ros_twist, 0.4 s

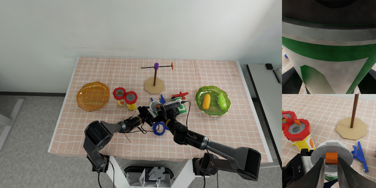R 255 -41 250, 76 32 -57, 35 -94 -7, 16. L 303 -10 83, 58 -64 -50, -78 -61 -11, 67. Camera -91 41 1034, 49 3 -87, 3 -100 -1

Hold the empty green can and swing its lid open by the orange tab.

right_twist: {linear: {x: -0.029, y: -0.005, z: -0.022}, angular: {x: 0.04, y: -0.08, z: 0.01}}
right_gripper: {position: 0.014}
left_twist: {linear: {x: -0.001, y: 0.002, z: -0.002}, angular: {x: 0.00, y: 0.00, z: -0.01}}
left_gripper: {position: 0.026}
